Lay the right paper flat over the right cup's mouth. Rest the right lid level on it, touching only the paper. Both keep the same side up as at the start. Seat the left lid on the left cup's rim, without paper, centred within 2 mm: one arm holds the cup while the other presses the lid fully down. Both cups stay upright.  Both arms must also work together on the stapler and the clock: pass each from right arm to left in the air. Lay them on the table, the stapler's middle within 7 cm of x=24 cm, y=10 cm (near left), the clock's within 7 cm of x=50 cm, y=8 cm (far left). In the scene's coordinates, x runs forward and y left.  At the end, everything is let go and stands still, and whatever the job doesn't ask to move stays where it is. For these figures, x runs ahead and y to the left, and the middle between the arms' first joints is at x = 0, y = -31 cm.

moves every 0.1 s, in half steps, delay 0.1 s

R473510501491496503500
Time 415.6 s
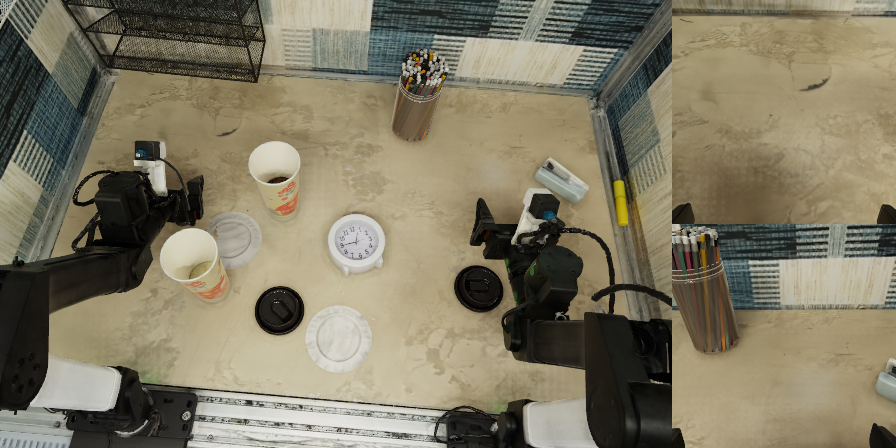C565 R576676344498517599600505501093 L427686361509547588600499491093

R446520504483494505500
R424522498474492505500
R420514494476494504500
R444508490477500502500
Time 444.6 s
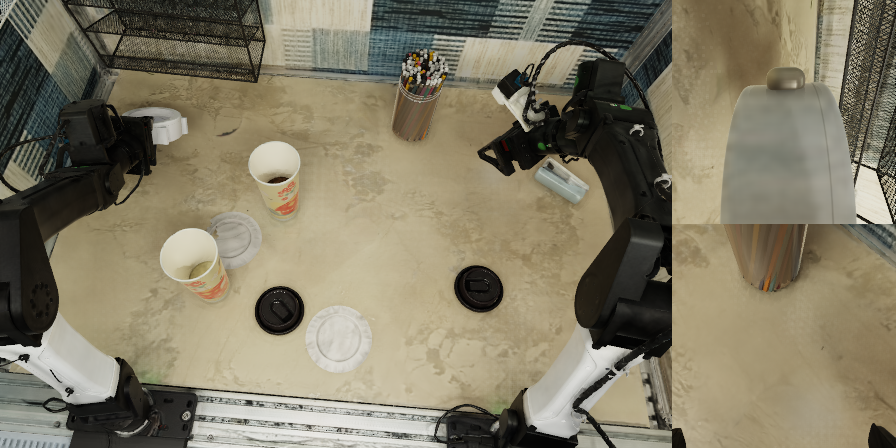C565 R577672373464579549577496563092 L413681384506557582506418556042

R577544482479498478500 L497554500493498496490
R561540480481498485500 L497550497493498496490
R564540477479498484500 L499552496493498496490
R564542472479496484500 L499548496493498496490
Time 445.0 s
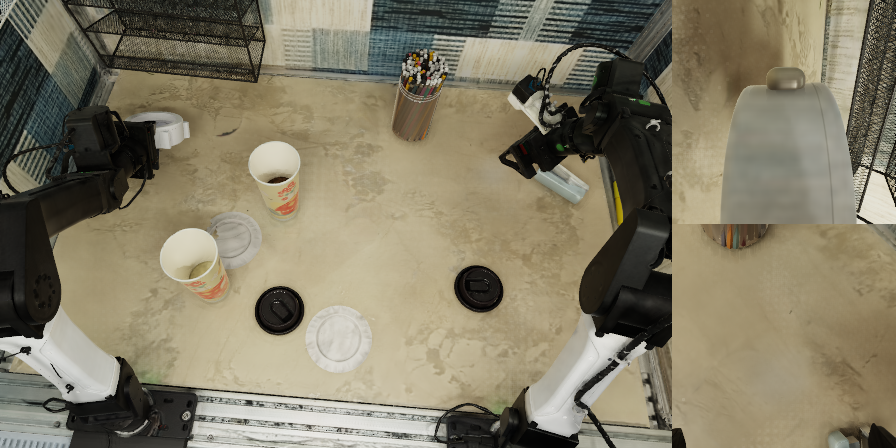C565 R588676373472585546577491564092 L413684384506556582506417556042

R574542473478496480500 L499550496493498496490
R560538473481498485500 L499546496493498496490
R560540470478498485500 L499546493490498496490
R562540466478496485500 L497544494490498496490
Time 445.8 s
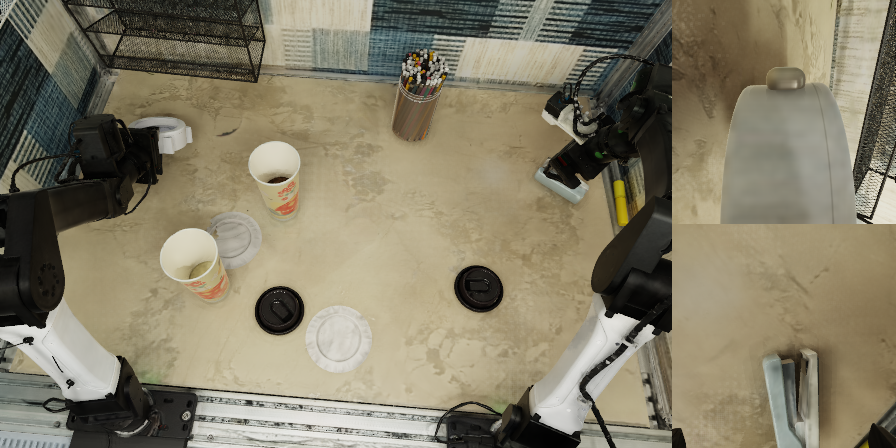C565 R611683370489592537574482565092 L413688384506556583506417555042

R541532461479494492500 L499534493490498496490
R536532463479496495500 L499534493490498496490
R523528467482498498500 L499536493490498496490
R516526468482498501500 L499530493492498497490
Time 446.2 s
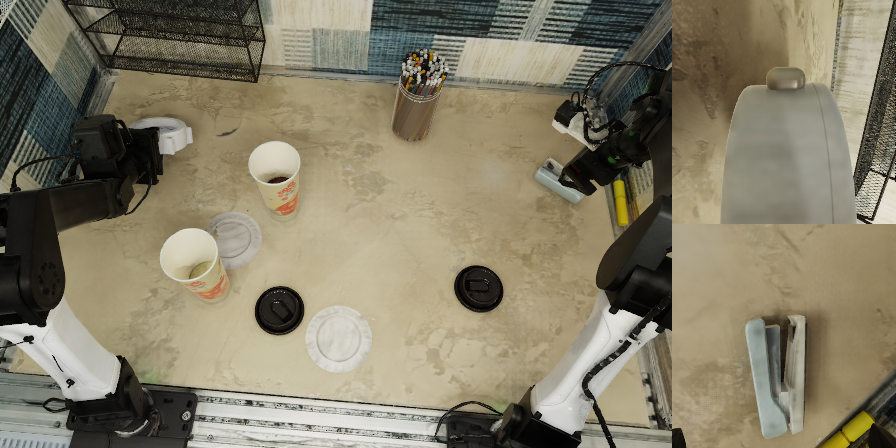C565 R618685368494594533571481567092 L413690384506557582505418556042

R509522466482496501500 L499520493494498497490
R511522468483496502500 L499508496
R509524466482498504500 L500504497
R509524466482498504500
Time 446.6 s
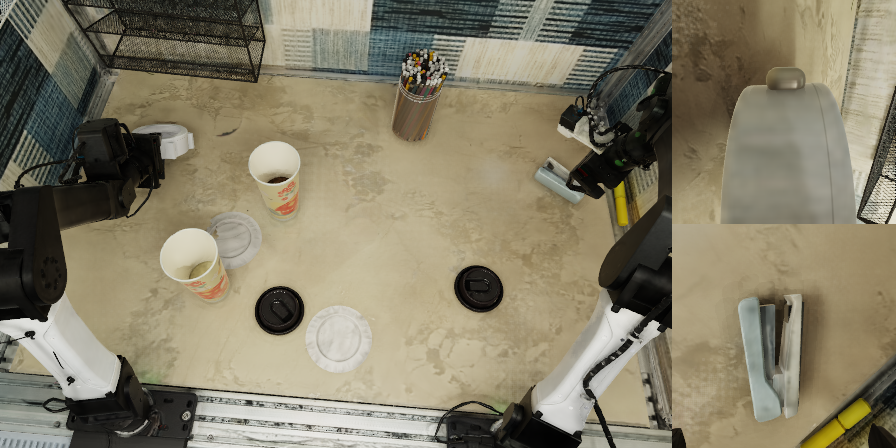C565 R620685366496595530570481569092 L413692384506558581504419558042

R508524468482498504500
R506524466483498505500
R502522470486500505500
R498520474486500505500
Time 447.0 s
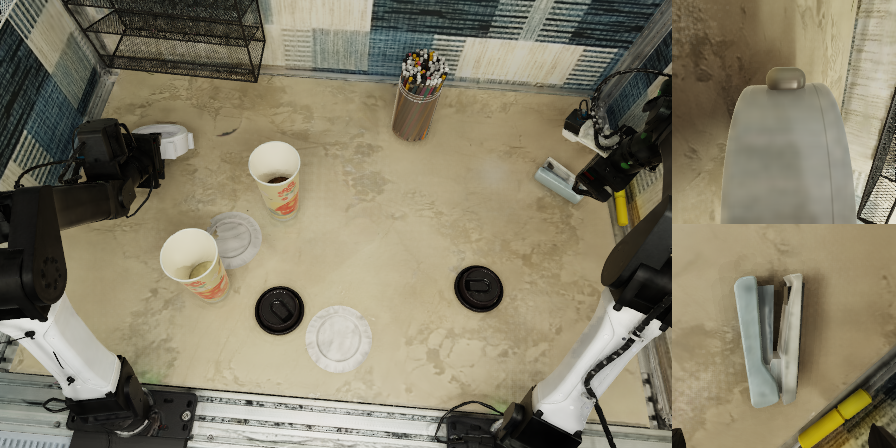C565 R623686364497596528569482570092 L413692384506558581504419558042

R492520477487500507500
R491520479487500507500
R491520479487500507500
R491520479487500507500
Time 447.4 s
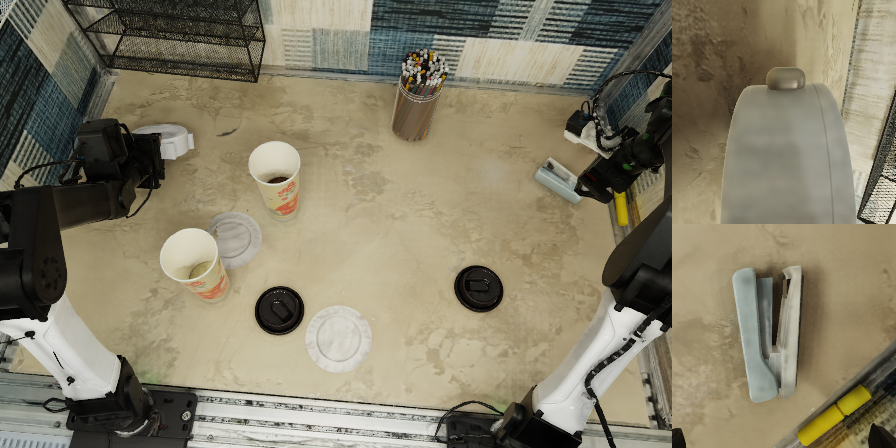C565 R623686364497596527569482570092 L413692384506558581504419558042

R491516481489500505500
R493510487493500504500
R497502494
hold
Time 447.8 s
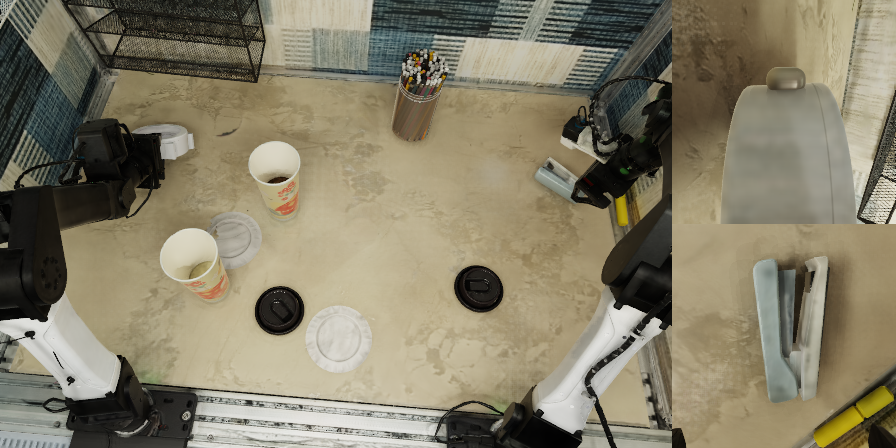C565 R622688361495597522569488571092 L413692384506558581504419558042

hold
hold
hold
hold
R504516507500500500476 L499500499500500500540
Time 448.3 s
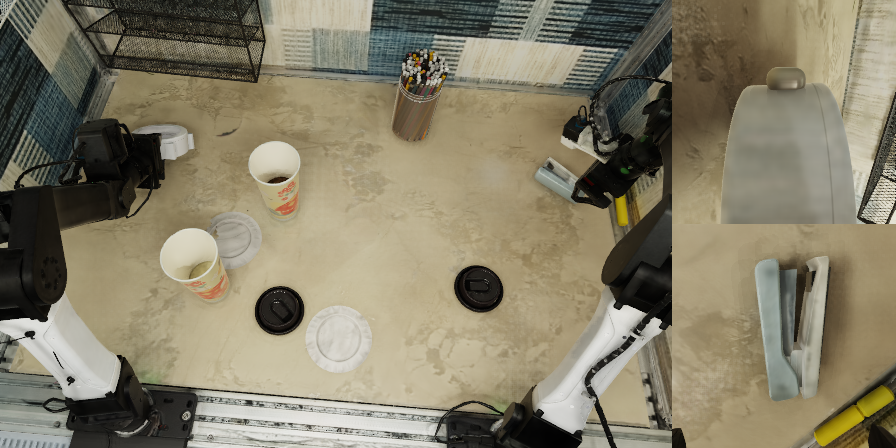C565 R622688361495597522569488571092 L413693383506558581504419558042

R508530514500500500476 L499500499500500500540
R509550521500500500487 L500500500500500500539
R511560526 L500500500500502500514
R508558526 L500500500500500500507
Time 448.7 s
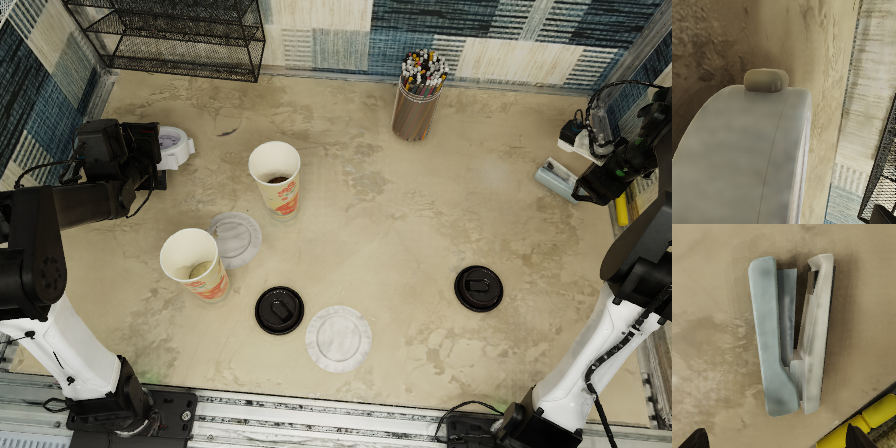C565 R623695363493598520570490571069 L413693383506559581504419558092

R505554526
R499546523
R497544517
R494534508 L499502490
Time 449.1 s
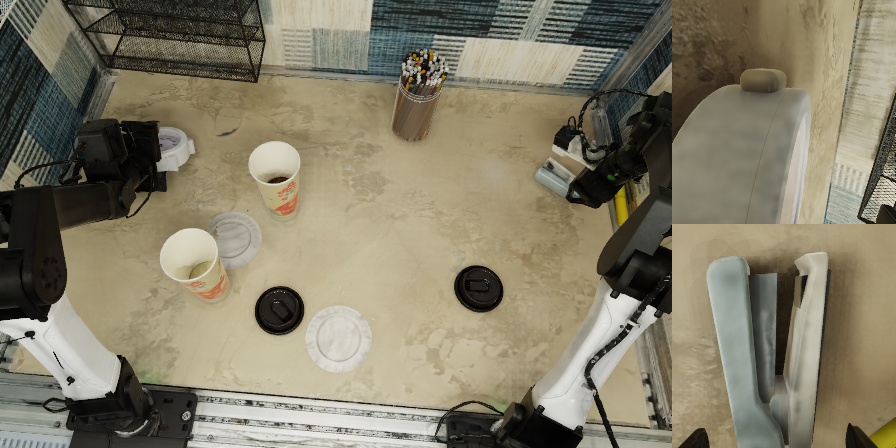C565 R624701366495597522569488571069 L413693383506558581504419558092

R496524504 L498504477
R493514501 L497506465
R493512501 L494496462
R492512500 L492476463508502503500
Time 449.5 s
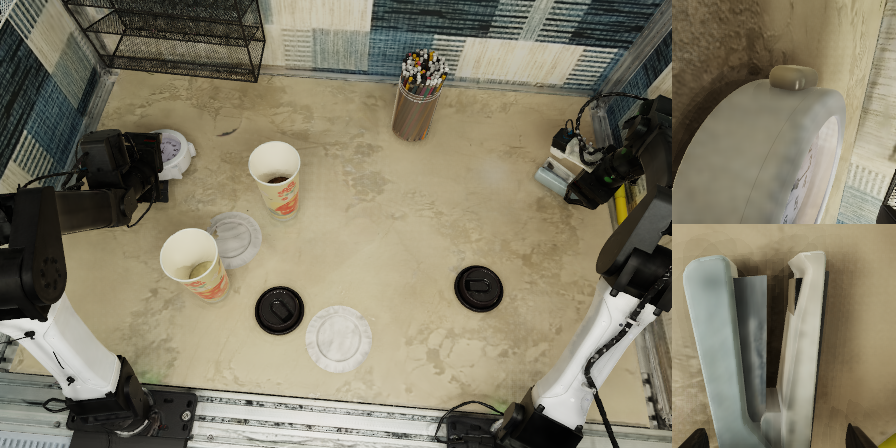C565 R625703367495597523569487571069 L413697378507562579503421562092

R490512498 L494472462508502503500
R492512497 L494464462508502503500
R493508498 L494458462507502502500
R496502501 L494450467507502502500
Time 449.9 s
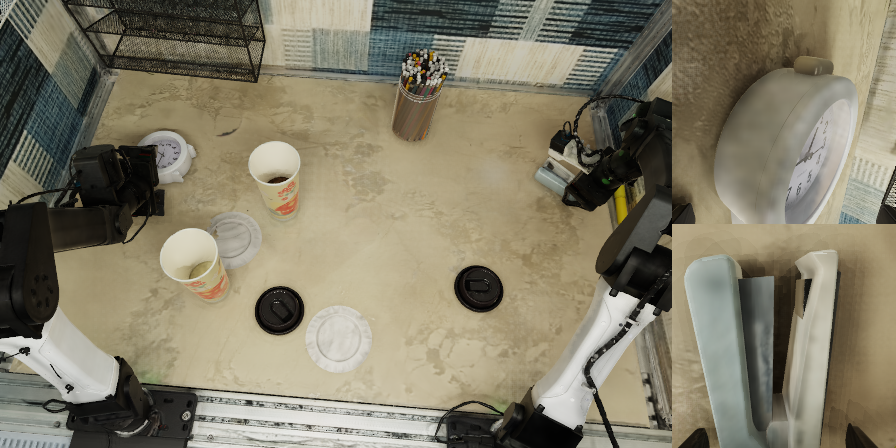C565 R624705366494597522570488571069 L412696371506561579503420560092

L495452472
L499462473
L501480477
L501488477
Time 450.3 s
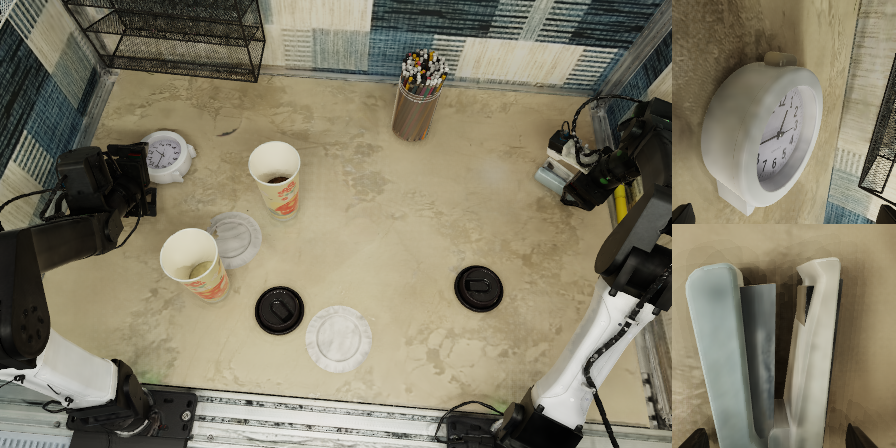C565 R624705367495597522570488571069 L411688368506557582503418557092

L499490479
L499486479
L498480480
L498480480
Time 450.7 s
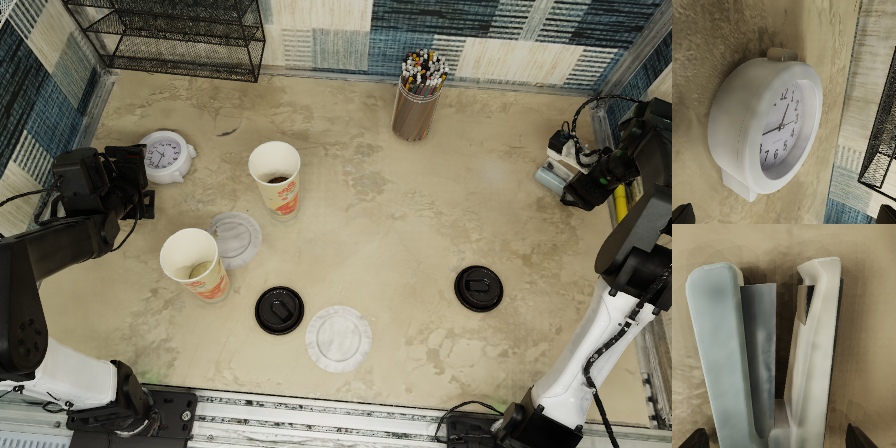C565 R623705366495597522570488571069 L411687366507558581503418558092

L500484480
L500490483
L500496486
L500498489
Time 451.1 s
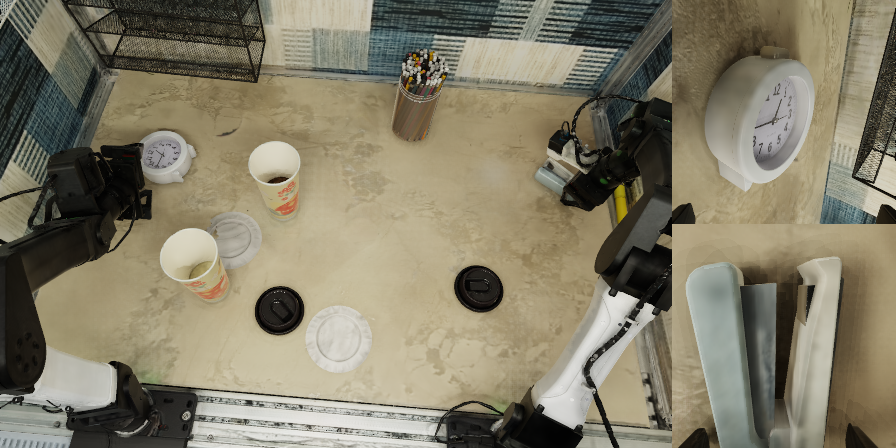C565 R623705366495597522570488571069 L411685365507558581503418558092

L499498490
L500496492
L499494493
L499496493
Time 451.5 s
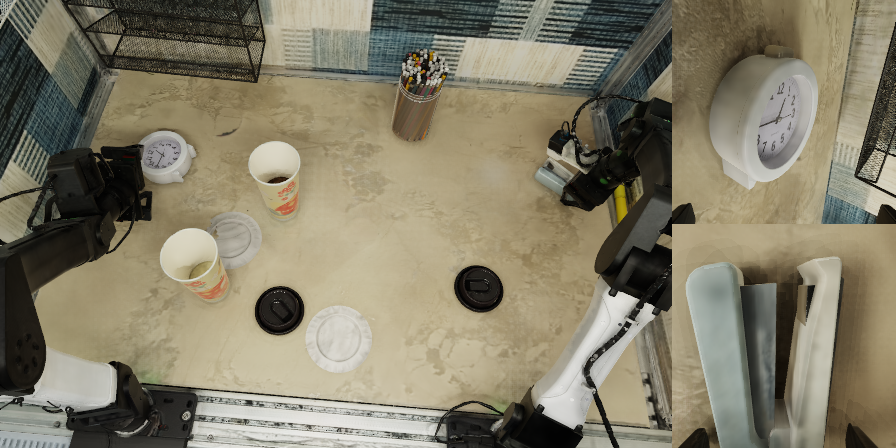C565 R623705366495597522570488571069 L411685364507558581504419558092

L499498496
hold
hold
hold
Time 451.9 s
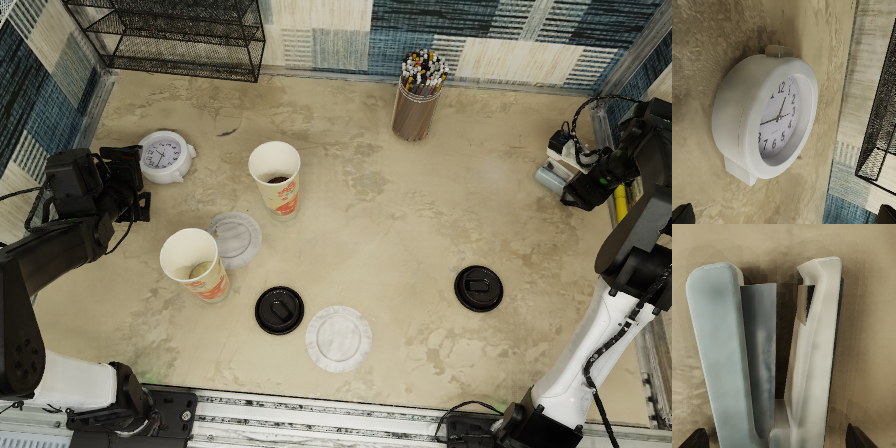C565 R623705366495597522570488571069 L411685363507559581504419559092

hold
hold
R500498500500500500460 L501498501500500500467
R500500500500500500460 L501498501500500500467
R500498500500500500473 L500498500500500500482
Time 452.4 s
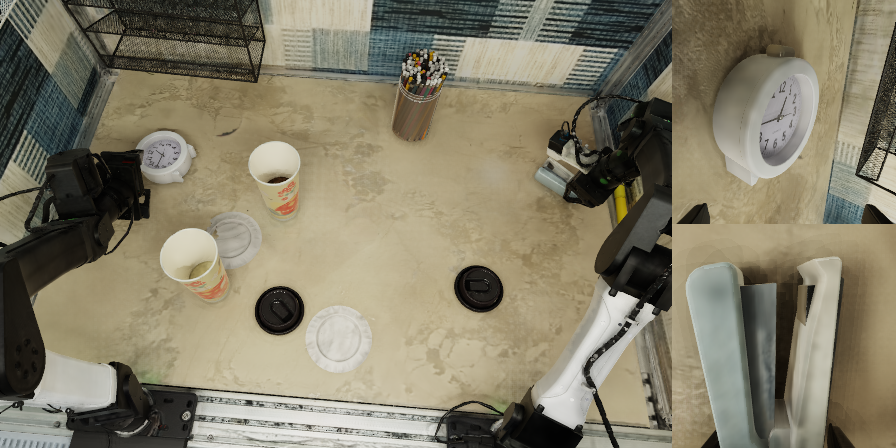C565 R623705366495597522570488571040 L411685363507559580504419559061

R500498500500500500485
R500498500500500500485
R500498500500500500485
R500468500 L528486506498508504500
R500438500 L555474511497516508500
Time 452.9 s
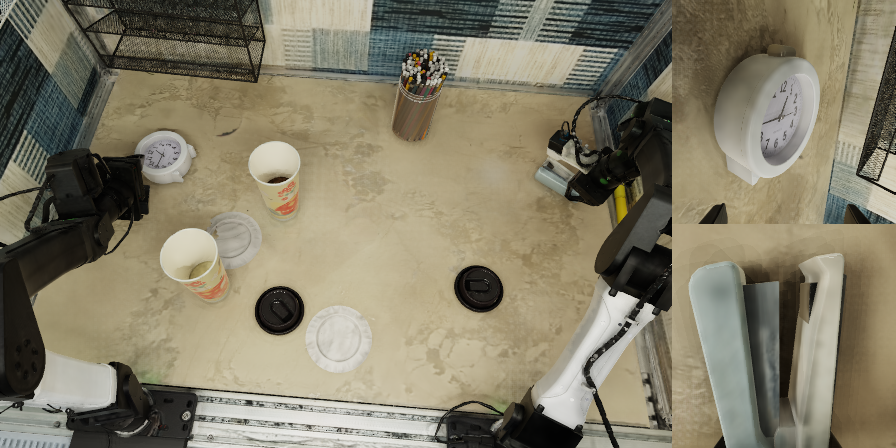C565 R623705366495597522570488571040 L411685363507560580504420559060

R501434504 L553472515497516508500
R481430507506498503490 L556454518498518510500
R458436499504498507490 L551448515498516510500
R435432496505498511490 L558442511497518511500
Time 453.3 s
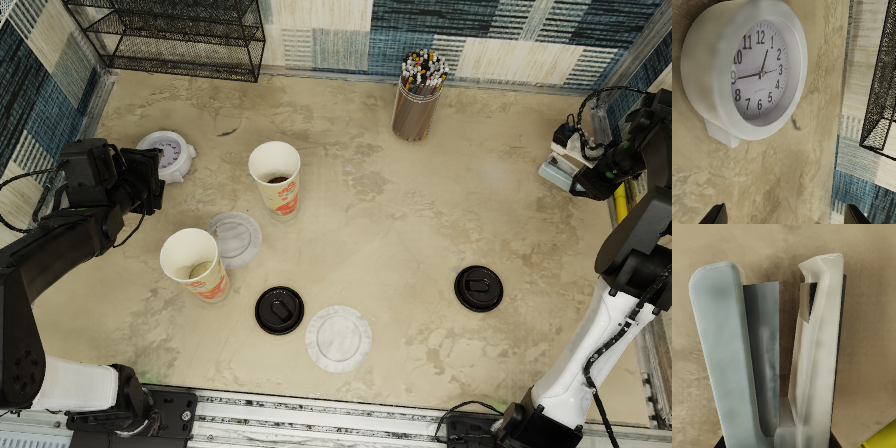C565 R622700365493598519570491571040 L421680365514561578513421559060

R443430501508498509490 L545456507496514510500
R433430503512498513490 L542456501497514511500
R425438502514500514490 L544456494497514511500
R411446496512500519490 L555444494498518513500
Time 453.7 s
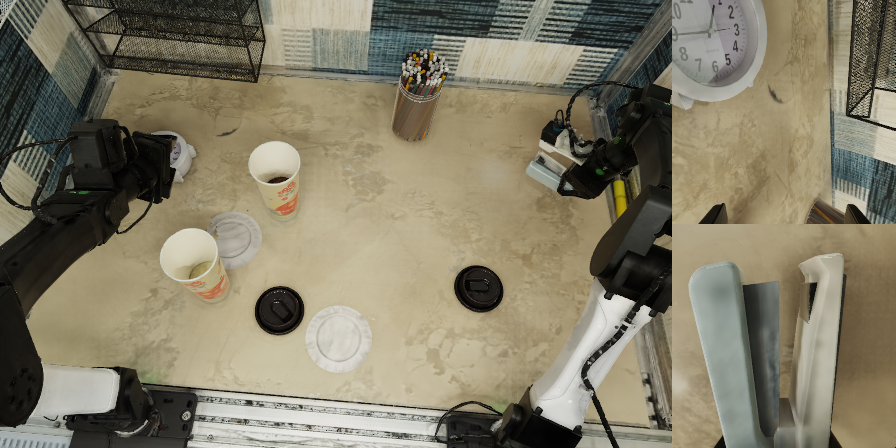C565 R613696363488598517569496572040 L430673365519562576522422558060

R425450505514500514490 L545446498501514510500
R425446511517500515490 L541446494504512510500
R425446511519502515490 L543448487503512511500
R414446505519502517490 L554440481504516513500
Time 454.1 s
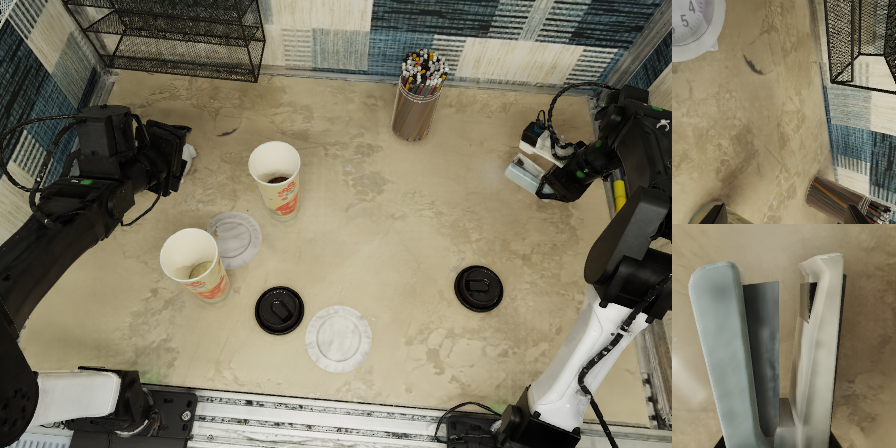C565 R601694361481597516569501573040 L438664364524562575530422555060

R429448510519502515490 L543444490507512510500
R428446511521502516490 L540444487508512512500
R425448508522502517490 L541450480508512512500
R412448501519502520490 L553442474510516513500
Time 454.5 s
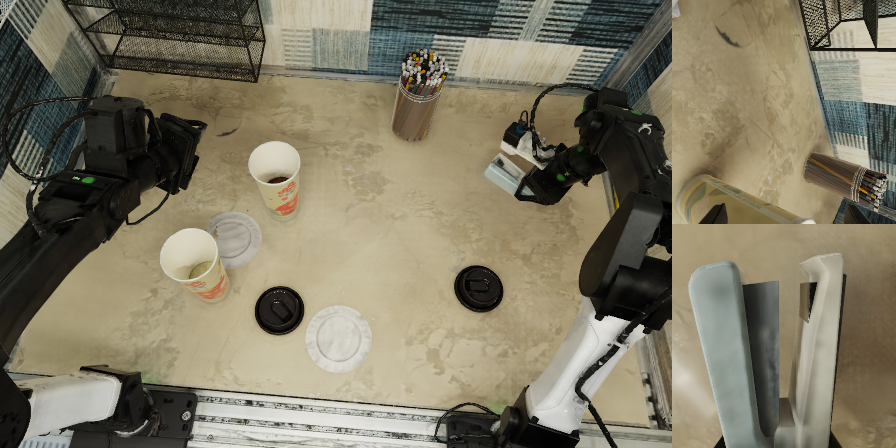C565 R589692358475595518569504572040 L447657360529561574538422549060

R426448510519502517490 L541446483511512512500
R426446512522502517490 L539446480514510512500
R423450507522502517490 L543448476515512513500
R411450499519502520490 L553446466515514513500
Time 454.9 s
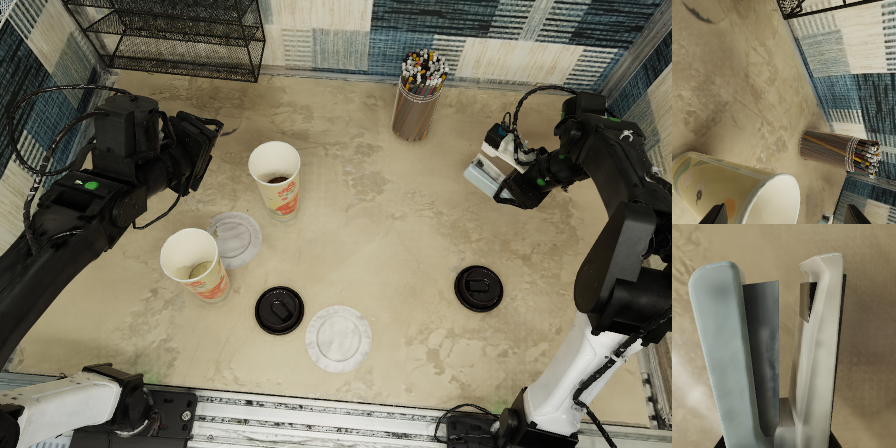C565 R578691356469593521569507572040 L455650356533558575546421541060

R425450508521500519490 L539452477514510512500
R425446511522500520490 L540454475517510512500
R424448504522500520490 L546460470518510513500
R412448498522500523490 L559460460521514513500
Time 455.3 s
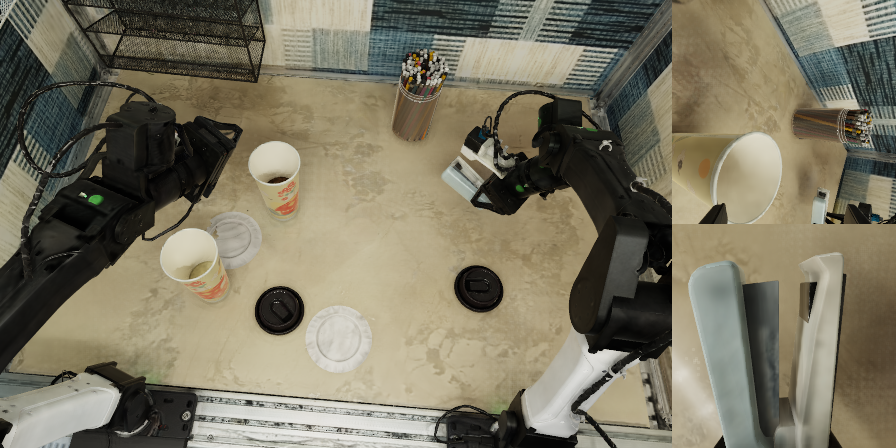C565 R567689353463590523568509573040 L464644349537554575553421530060

R424448504521500519490 L542466471518510510500
R423446507522500520490 L536484471518506513500
R423446507524500522490 L543500467519506515500
R411448496523498525490 L558510459521510516500
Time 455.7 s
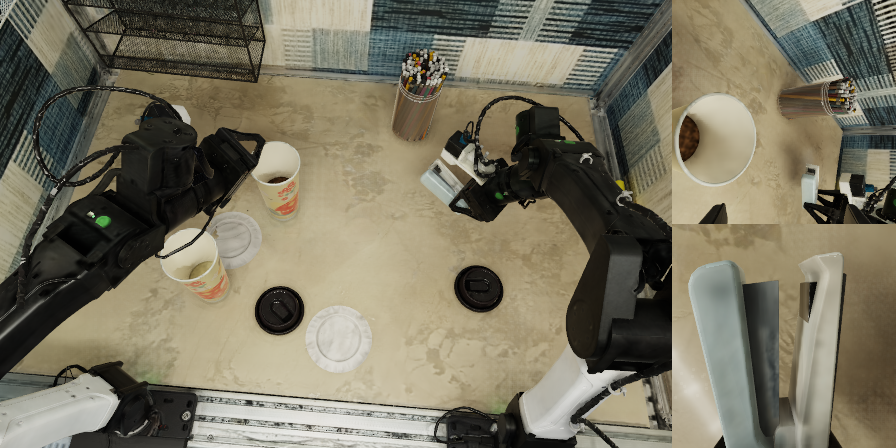C565 R555687350458587525567511574040 L473640342542550576560422519060

R425448502522498523490 L543506473517506512500
R424444504522498523490 L534512481518500510500
R422442505523498525490 L534522478520500512500
R410442495523496527490 L542540468519502515500
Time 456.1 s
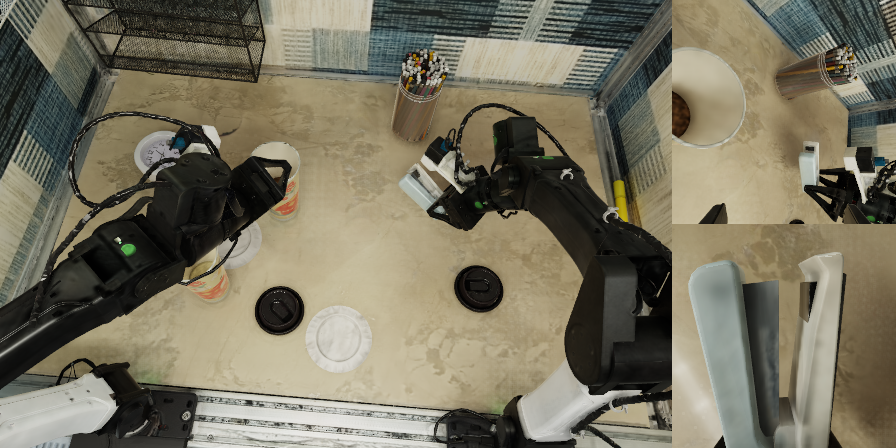C565 R544686346451583527565514575040 L481645335544549575566426509060

R425444500523496525490 L533528480517500512500
R425442500522496526490 L524522488517498509500
R422440500523496527490 L523524489517496509500
R408438491523494530490 L526542481514498512500
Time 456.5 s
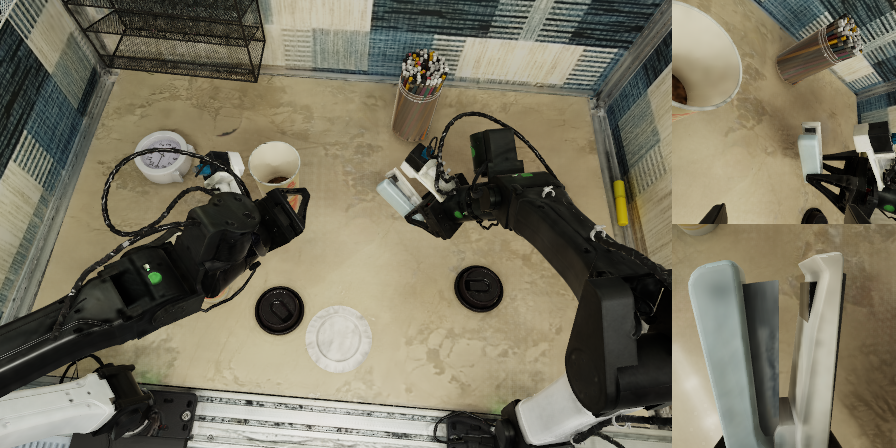C565 R534684342445578528562516577040 L486650329544547576571430502060

R424438495522494526490 L522538485510498510500
R425434497522494529490 L516526488510498510500
R422434494522494529490 L516512488513498507500
R410434481522490532490 L520514478511502509500
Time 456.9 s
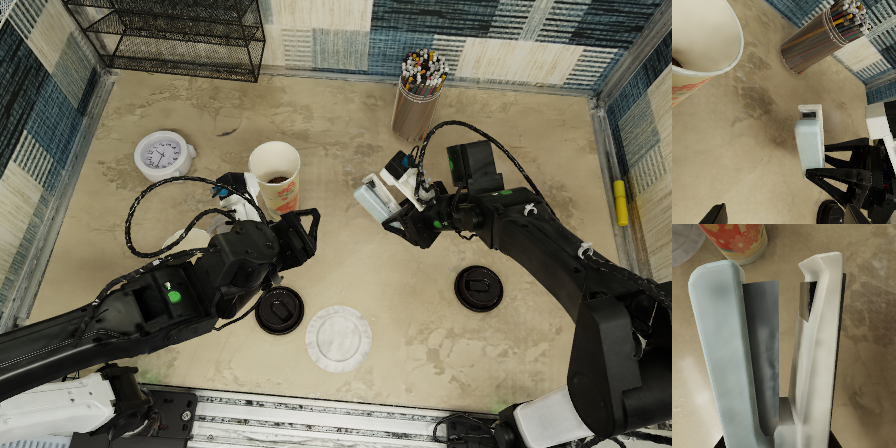C565 R523682338438573529559519579040 L490655324544547576575433498060

R427436487521492527490 L513516485508500509500
R435434490519494529490 L506512497507496507500
R442434492519494529490 L500508506506494503500
R441436487518492527490 L501508507506496503500
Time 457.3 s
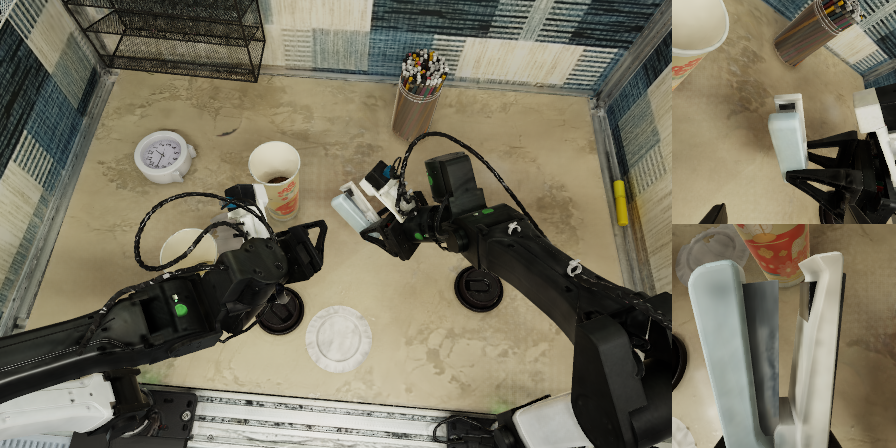C565 R514680332432568528555522581040 L491656321545546577576435495060

R442436486518492527490 L500508506
R456438498519494523490 L503508506
R465442498518494522490 L501506504
R469442499517494520490 L501504501
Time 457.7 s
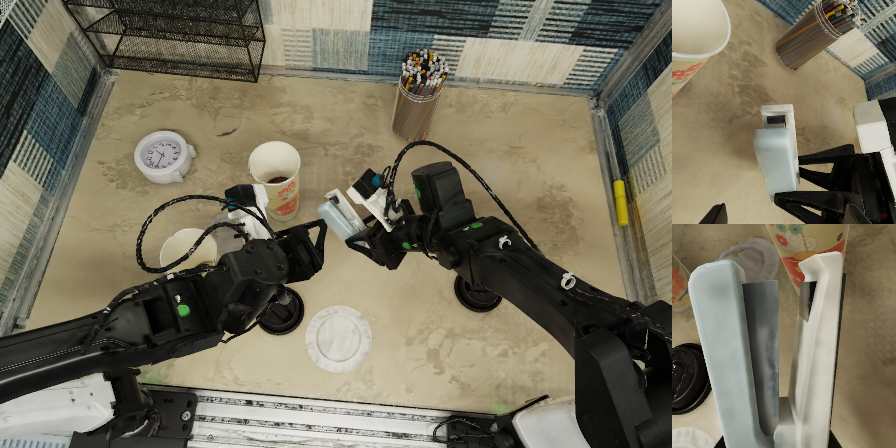C565 R508679329428564526551525582040 L492657322544545578577436494060

R470446495517494520490
R472446494515494519490
R472446494515494519490
R472444497515494519490
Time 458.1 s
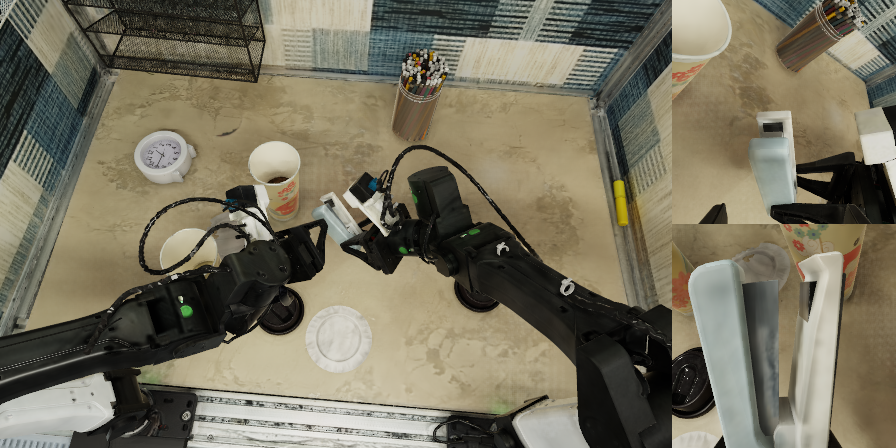C565 R506678326426562525550526583040 L492657322543545578577436494060

R472446497517494520490
R475448499517494517490
R479448504517494517490
R483448508518494516490
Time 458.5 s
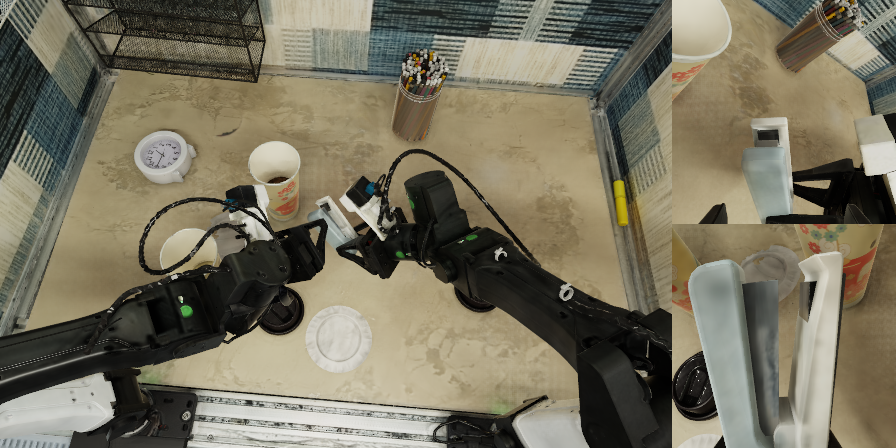C565 R505678325424561524549528583040 L492657322543545578577436494060

R484448510518496516490
R484450510517496515490
R486450508517496515490
R486454508515496513490
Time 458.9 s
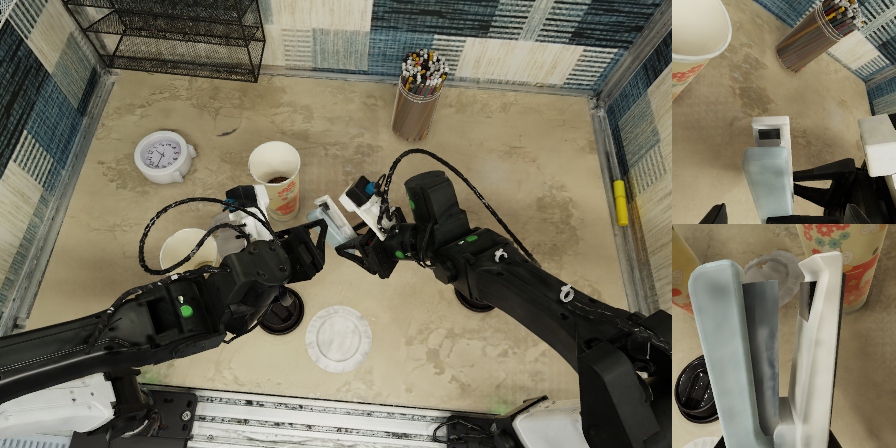C565 R504675325423558525547527584040 L492657322543545578577436494060

R490468507511498509490
R494484506507498504490
R497496503
hold
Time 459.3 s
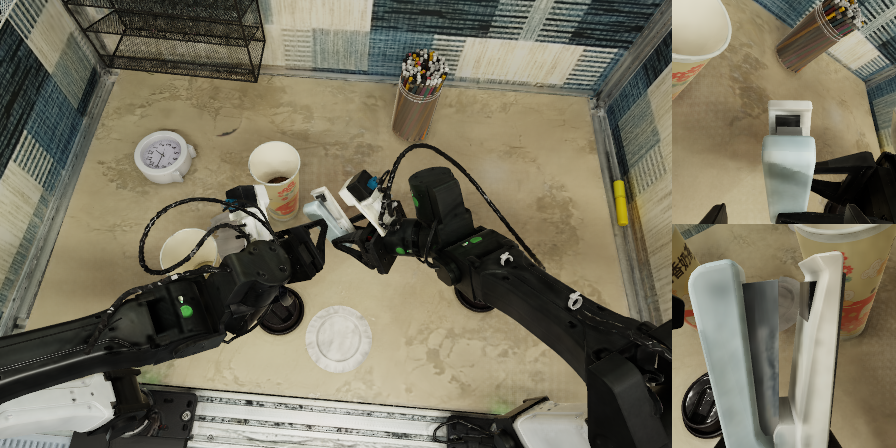C565 R503671326420553527545524586040 L492657322543545578577436494060

hold
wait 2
L508506512
L514510523
L523514536
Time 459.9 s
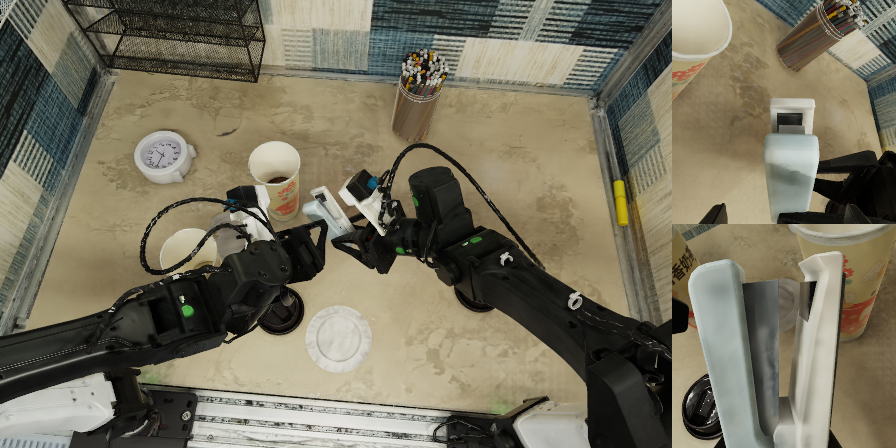C565 R503671326420553527545524586040 L492659322542547578578438495060

L527504543
L526490539504500493500
L529478536506500489500
L526476533506500489500
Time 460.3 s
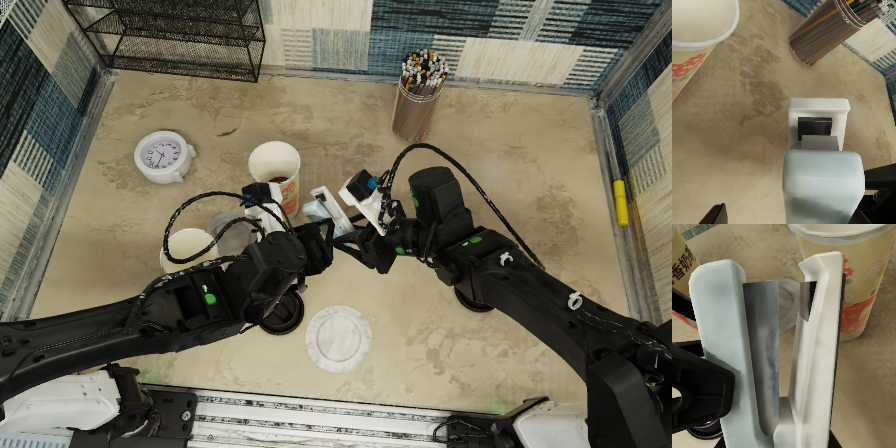C565 R503671326420553527545524586040 L494665327541549577580440496060

L523476533504500490500
L519478529506500492500
L519476526506500492500
L519478526506500492500
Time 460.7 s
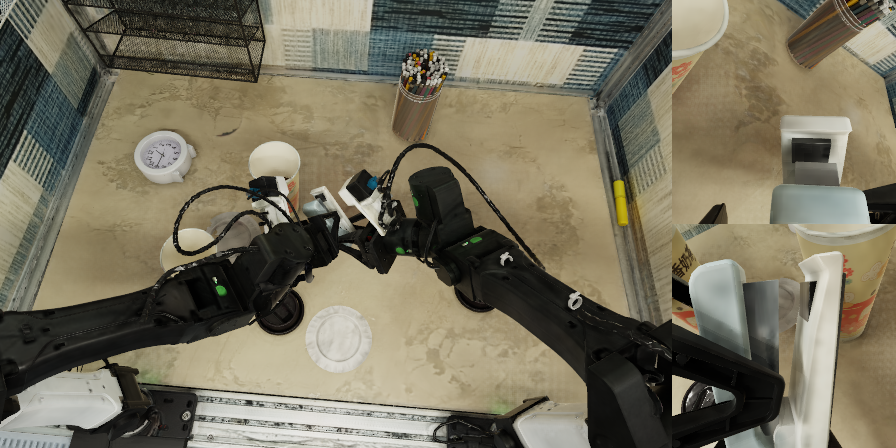C565 R503671326420553527545524586040 L496666330541549577580440496060

L518478527504500490500
L516478526504500490500
L515476522504500490500
L514474517506502492500
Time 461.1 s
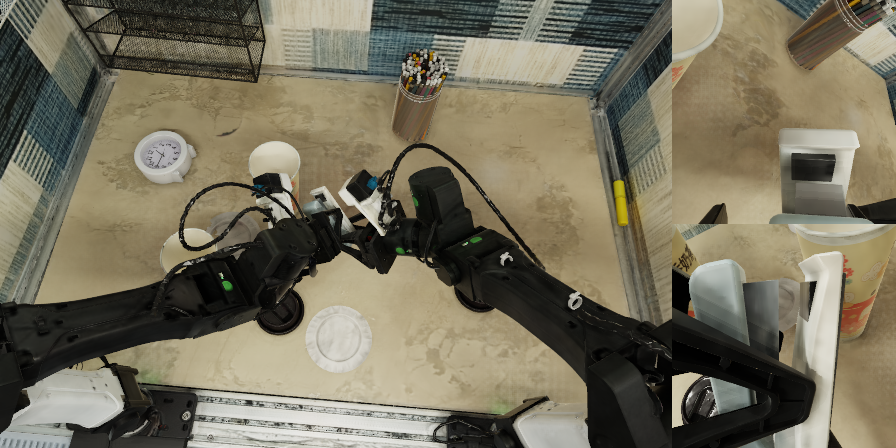C565 R503671326420553527545524586040 L497667332541549577580440496060

L511472514506502492500
L511472514506500492500
L510474513504500493500
L510474513504500493500
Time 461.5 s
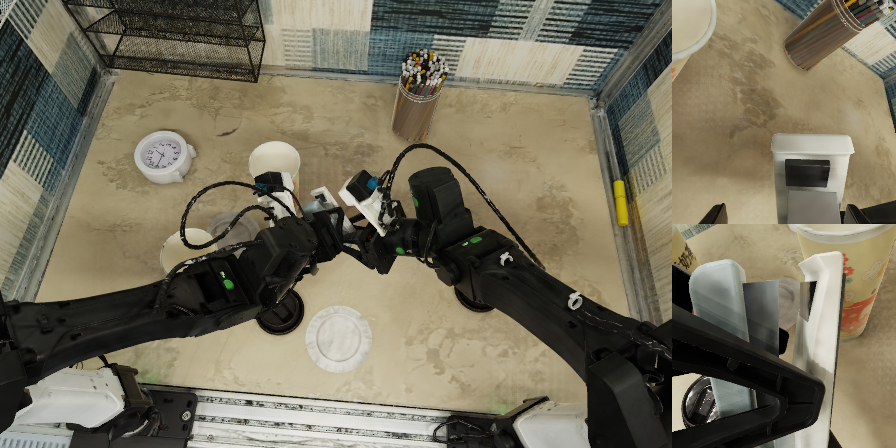C565 R503671326420554527545524586040 L498666332542548577579439495060

L508478512504500493500
L506486506
L501496501
hold
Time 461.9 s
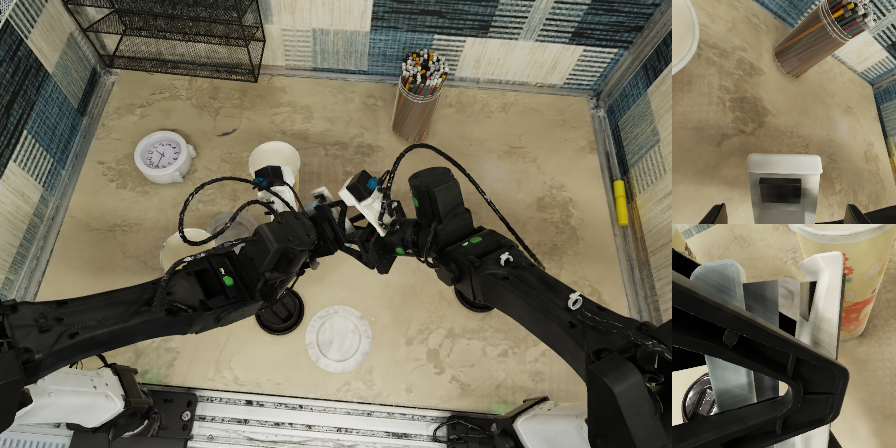C565 R503671326420554527545524586040 L499663333543545578577437494060

hold
hold
hold
L500500500500500500460
L500500500500500500460
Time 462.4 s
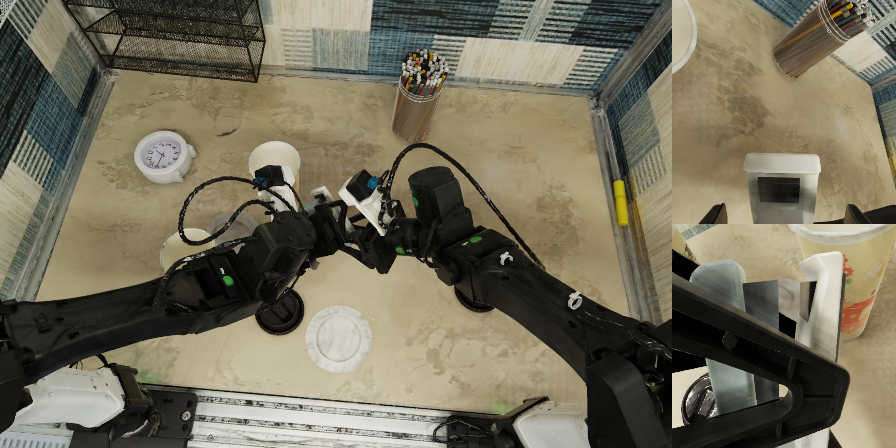C565 R503671326420554527545524586040 L499663334543545578577437494041

L500500500500500500472
L501500499500500500483
L500500500500500500483
L500500500500500500483
